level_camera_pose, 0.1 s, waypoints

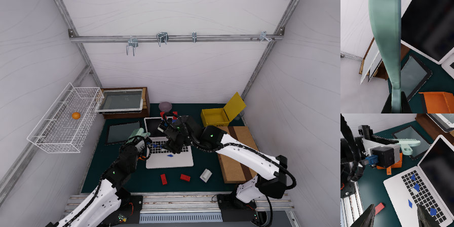R -22 591 337, -68 68 29, 40 1 92, 54. L -195 677 405, -6 29 96, 54 82 -21, 11. Camera 890, 0 75 66, 100 0 0
R494648334432568529540501592054 L451669351494529596554582479011

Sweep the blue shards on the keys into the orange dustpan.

R489649335428563530539501592055 L449664355492537593572566480000
